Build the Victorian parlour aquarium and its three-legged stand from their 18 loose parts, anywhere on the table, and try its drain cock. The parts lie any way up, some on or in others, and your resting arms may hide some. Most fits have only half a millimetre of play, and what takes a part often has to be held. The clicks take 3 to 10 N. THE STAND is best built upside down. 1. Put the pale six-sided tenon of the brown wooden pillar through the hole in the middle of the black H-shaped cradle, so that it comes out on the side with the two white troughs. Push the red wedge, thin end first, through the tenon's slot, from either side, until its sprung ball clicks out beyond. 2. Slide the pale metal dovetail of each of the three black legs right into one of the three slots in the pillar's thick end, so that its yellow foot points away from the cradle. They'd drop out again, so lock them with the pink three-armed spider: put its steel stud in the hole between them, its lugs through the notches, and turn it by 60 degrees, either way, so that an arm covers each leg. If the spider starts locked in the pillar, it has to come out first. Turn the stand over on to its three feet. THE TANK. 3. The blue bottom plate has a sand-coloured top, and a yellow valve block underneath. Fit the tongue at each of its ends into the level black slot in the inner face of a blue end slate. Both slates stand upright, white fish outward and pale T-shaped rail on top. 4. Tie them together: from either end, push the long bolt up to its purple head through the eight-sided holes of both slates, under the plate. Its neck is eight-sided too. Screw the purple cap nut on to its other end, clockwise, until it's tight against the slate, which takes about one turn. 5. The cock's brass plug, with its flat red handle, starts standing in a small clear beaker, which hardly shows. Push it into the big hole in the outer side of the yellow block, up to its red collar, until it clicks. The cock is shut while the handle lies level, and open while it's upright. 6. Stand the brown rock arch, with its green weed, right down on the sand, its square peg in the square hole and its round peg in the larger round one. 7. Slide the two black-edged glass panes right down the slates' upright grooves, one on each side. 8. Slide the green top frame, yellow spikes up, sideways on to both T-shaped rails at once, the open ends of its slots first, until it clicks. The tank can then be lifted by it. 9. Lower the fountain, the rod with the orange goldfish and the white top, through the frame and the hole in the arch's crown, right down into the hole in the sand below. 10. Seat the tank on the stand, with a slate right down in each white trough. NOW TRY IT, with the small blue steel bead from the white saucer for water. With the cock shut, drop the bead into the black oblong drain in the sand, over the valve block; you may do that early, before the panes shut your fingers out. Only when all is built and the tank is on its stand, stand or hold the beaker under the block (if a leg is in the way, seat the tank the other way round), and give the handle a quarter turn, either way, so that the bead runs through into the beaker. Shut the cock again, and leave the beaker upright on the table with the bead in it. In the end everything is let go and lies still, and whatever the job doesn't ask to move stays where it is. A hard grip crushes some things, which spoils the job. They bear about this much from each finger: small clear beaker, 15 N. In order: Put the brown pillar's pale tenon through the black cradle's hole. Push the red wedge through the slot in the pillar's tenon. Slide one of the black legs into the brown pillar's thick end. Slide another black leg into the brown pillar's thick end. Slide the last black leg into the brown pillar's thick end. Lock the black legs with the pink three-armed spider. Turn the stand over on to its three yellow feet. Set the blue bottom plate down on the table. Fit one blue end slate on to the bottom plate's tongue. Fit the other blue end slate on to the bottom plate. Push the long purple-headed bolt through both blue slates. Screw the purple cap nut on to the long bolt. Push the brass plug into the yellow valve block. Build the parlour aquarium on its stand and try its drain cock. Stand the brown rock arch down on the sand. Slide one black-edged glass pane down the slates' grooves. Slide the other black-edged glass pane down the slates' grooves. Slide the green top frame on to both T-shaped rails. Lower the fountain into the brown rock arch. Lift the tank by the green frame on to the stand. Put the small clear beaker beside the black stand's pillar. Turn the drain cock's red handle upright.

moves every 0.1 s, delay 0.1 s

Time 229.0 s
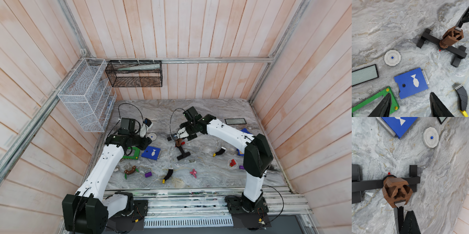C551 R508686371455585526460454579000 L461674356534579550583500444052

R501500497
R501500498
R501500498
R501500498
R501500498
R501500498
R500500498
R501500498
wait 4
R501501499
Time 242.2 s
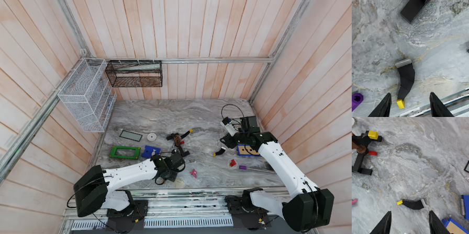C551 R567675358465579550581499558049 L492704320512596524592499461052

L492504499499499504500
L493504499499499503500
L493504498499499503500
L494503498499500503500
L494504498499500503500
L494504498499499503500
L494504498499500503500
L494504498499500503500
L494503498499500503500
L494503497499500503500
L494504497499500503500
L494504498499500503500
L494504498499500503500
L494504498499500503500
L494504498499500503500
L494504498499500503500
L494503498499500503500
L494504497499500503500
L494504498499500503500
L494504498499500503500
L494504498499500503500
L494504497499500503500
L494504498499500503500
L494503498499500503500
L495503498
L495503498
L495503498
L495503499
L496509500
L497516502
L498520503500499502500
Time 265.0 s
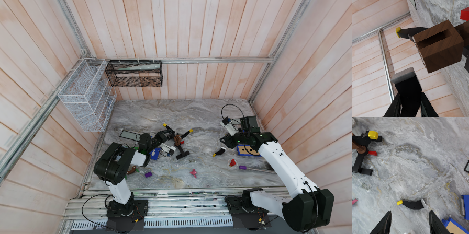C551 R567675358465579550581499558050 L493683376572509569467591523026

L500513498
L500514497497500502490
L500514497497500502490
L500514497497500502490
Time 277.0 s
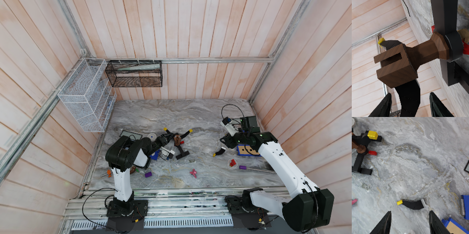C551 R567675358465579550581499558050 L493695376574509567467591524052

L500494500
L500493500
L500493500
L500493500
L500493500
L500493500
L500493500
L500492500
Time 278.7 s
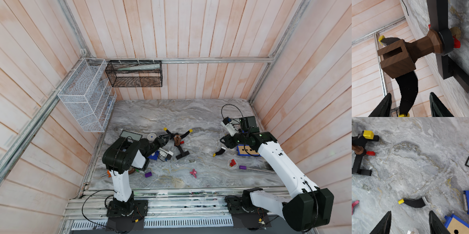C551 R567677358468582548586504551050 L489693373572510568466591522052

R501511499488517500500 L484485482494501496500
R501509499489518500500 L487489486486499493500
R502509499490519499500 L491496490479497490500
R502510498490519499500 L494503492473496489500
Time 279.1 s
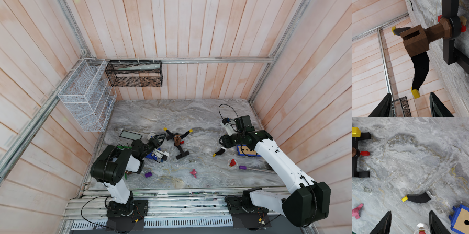C551 R567680357474587543593509537050 L483686369571509570470594518052

R502510499491519498500 L493507493470495488500
R503510498491520498500 L491509494468493488500
R503510499492520498500 L490510495468491488500
R503509499492520498500 L490509496468490488500
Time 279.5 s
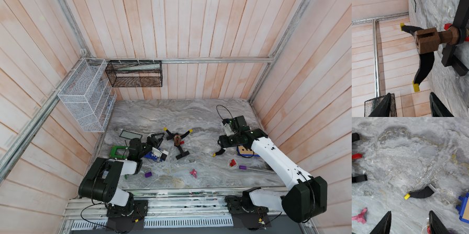C551 R566683356480590539597511522050 L482684366569517570480598497052

R503510499493520497500 L490507498469490488500
R502510498493520496500 L489504499470489487500
R503510498494520496500 L489502499471488487500
R504510498495521495500 L490501498471488487500
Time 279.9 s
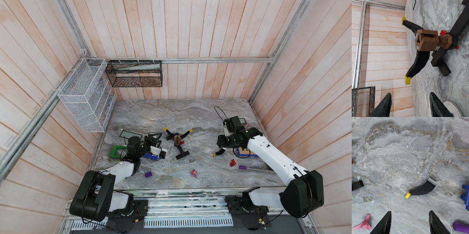C551 R566686355489593535599511502050 L478684364564529571494594467052

R505510499496521495500 L490500498471487487500
R504510498496521494500 L490499498472487487500
R505510499497521494500 L490499497472486488500
R505510499498522493500 L490499496473486488500
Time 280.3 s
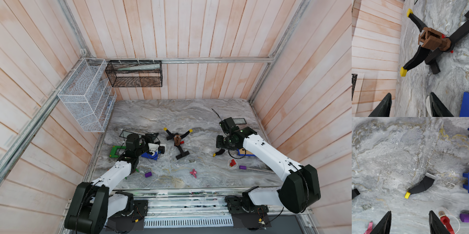C551 R566689354497595532599508486050 L476682363560538571508585448052

R505510498499522493500 L489498496473485488500
R506510498499522492500 L489498496474485488500
R506509498500521492500 L489497495474484488500
R507510498501521492500 L489496495475484488500
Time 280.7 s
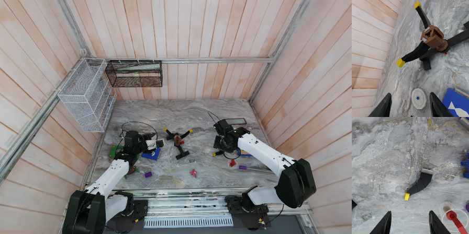C551 R565693353507595530594504465050 L472681362554550568527567431052

R507509498502521491500 L489495494476483488500
R508510498503521491500 L489495495476482489500
R508511497504521490500 L490495494476482489500
R509511497505521490500 L489494494477482489500
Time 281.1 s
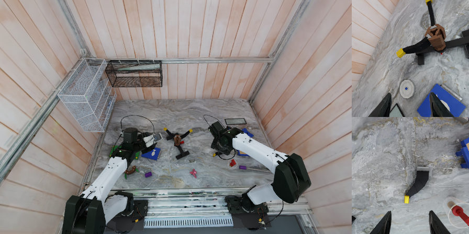C551 R565696353516594530586501449050 L469679360548559565545547424052

R509511497505521490500 L489495494477481490500
R511513496506520489500 L488496494477481490500
R511513495507520489500 L489495494477481490500
R513515496507517489500 L489497494478481491500
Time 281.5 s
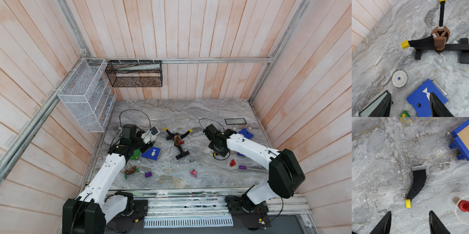C551 R564699352526592531576501434050 L466676359543567561562528426052

R515516498506514490500 L491499494480482492500
R516516500505511490500 L493500494482485494500
R514513501504507491500 L493500496485487495500
R513512501502504492500 L494500497487489496500
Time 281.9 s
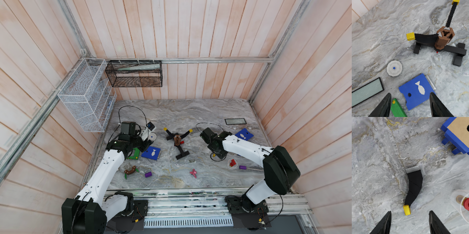C551 R566703352532589531567502426050 L463675357538574556574512434052

R513511501501503492500 L494499497489490496500
R514511500501502492500 L495498498490490497500
R514512500500501492500 L496497499491491497500
R515509499500501492500 L497497501493494498500
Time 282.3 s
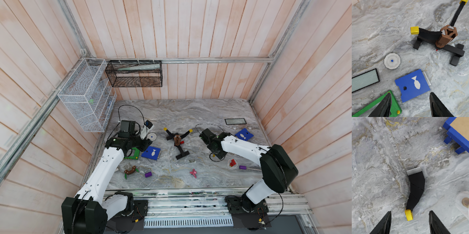C551 R566705353532589533567503426050 L462675356535578552580504441052

R514506499499501492500 L499498501495496499500
R513505498499501492500 L499499502497498499500
R513505497499501492500 L500498502
R513505497499501492500 L500498503
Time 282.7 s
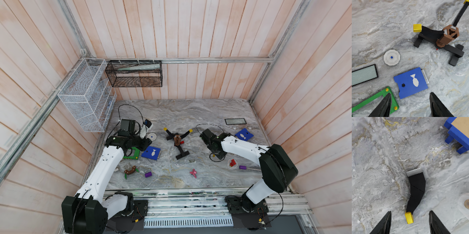C551 R566706354532589533566504425050 L461675356534579551582501443052

R513504496499501492500 L500498503
R514505496498501491500 L501498503
R514505496498501491500 L501498503
R514505496498500491500 L501498503
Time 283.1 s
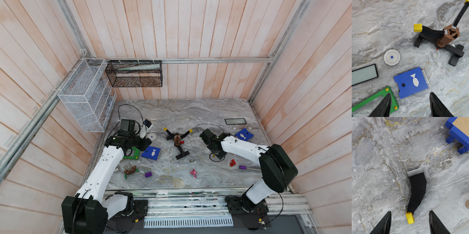C551 R566706354532589533566505425050 L461675356534579551582501443052

R514504496499500491500 L501498503
R514503496499501491500 L501498503
R514503496499501492500 L501498503
R514503496498501492500 L501497503
R513503495498500492500 L501497502
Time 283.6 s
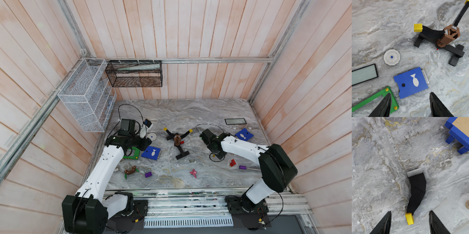C551 R566706354532589533566504425050 L461675356534579550582501443052

R513503496498501492500
R513503495498501492500
R513503495498501492500
R513503495498500492500
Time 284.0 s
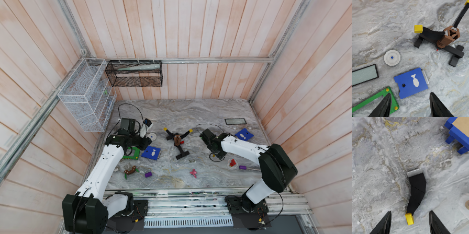C551 R566706354532589533566504425050 L461675356534579550582500443052

R513503496498500492500
R513503495498500492500
R513503495498501492500
R513503495498501492500
R513503495498501492500
R513503495498500492500
R513503495498500492500
R512504496499500492500
R511504496498500493500
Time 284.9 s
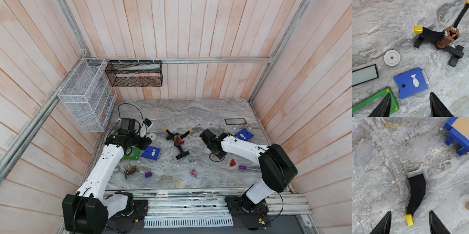C551 R566706354533588534566504425050 L461674356534579550582500443052

R511504496498500493500
R510504496498500494500
R510503496498500494500
R510503496498500494500
R510503496498500494500
R510503496498500494500
R510503496498500494500
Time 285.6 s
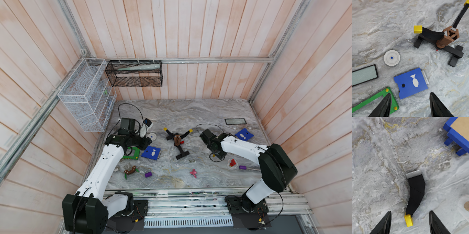C551 R567706354534588534566503425050 L462674356535579550582500443052

R509503496498500494500
R507503497499500496500
R504501498
R502500499
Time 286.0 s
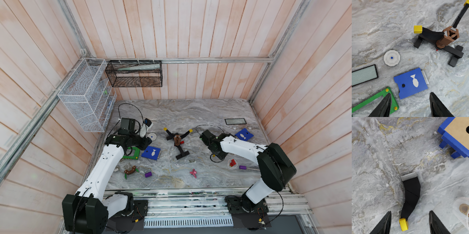C551 R569707353537587532566499425050 L462674356535579550582500443052

hold
hold
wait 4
R504507502
R506513503501500499500
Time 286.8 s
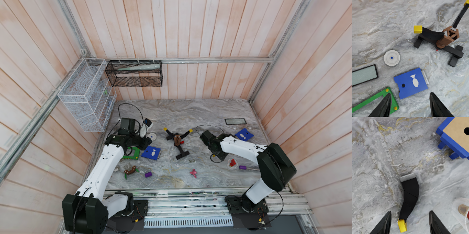C551 R569707353538587532566499425050 L462674356535579550582500443052

R506513504
R503513507
R501512509
R502512509
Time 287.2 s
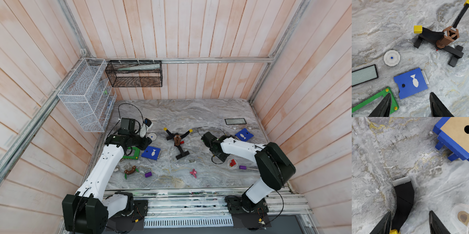C551 R572711353540586532566498425050 L462674356535579550582500443052

R501509507
R500507507
R500507507
R501509507
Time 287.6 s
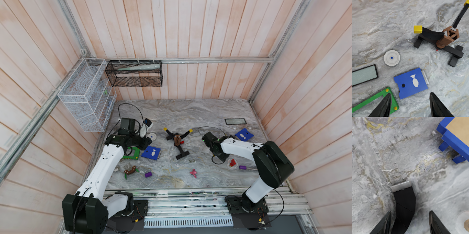C551 R573714354539586532566498425050 L462674356535579550582500443052

R502510506
R500508505
R499505505
R498503504
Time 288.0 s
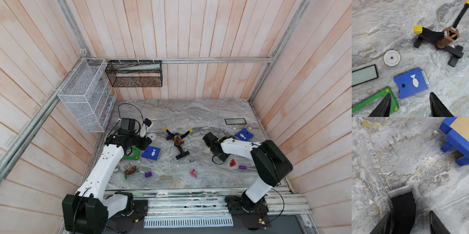C551 R574716355540586532566498425050 L462674356535579550582500443052

R498502503
R498502502
R498502502
R498502502
R498502502
R498502502
R498502502
R498502502
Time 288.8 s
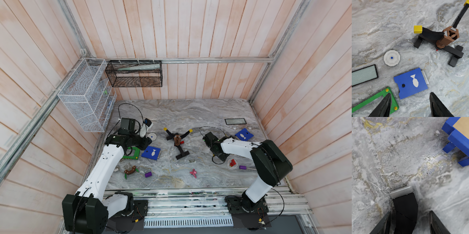C551 R574716355539586533566498425050 L462674356535579550582500443052

R499501502
hold
hold
hold
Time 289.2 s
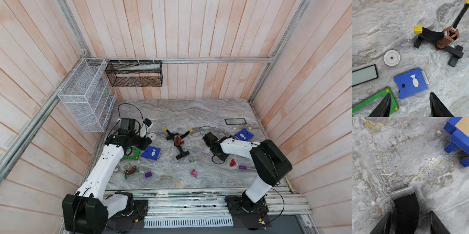C551 R574716356539586533566499425050 L462674356535579550582500443052

hold
R499501500500500500462
R499501500500500500462
R499501499499500500479
R500501498498500500485
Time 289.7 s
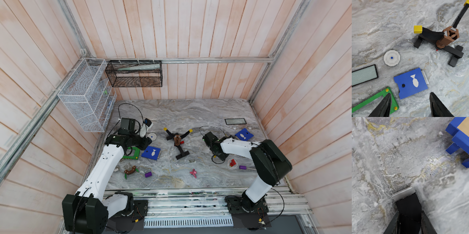C551 R573716356539586534566500425027 L462674356535579550582500443052

R500501497498500500485
R499501497498500500485
R499501498
R499501498
R499501498
R499501498
R499501498
R499501498
R499501498
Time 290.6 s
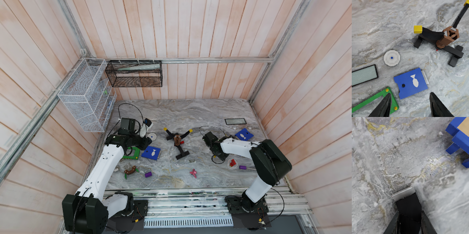C551 R573716357539586534566500425027 L462674356535579550582500443052

R499501498
R499501498
R499501498
R499501498
R499501498
R499501498
R500489498
R500477498
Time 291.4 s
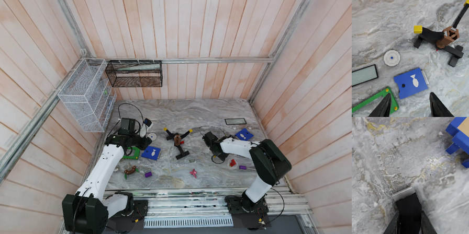C551 R573716356540586533566498425027 L462674356535579550582500443052

R497466499501500502490
R494456504505500504490
R483452507511500511490
R474454507514501516490
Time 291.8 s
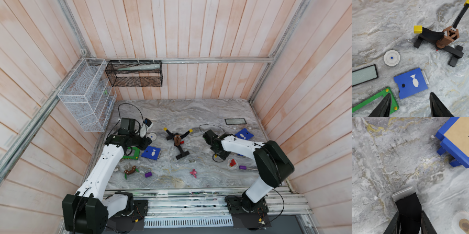C551 R573708355538587530566498425027 L462674356535579550582500443052

R465461506516500521490
R459467508518500524490
R457469510519500527490
R455471511519500529490
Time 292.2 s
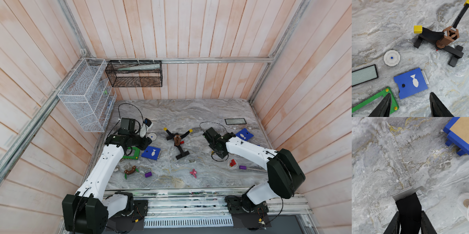C551 R563700354521589540565518426027 L462674356535579550582500443052

R454472511518499530490
R452470512519498531490
R450468513519497532490
R449465514520497532490
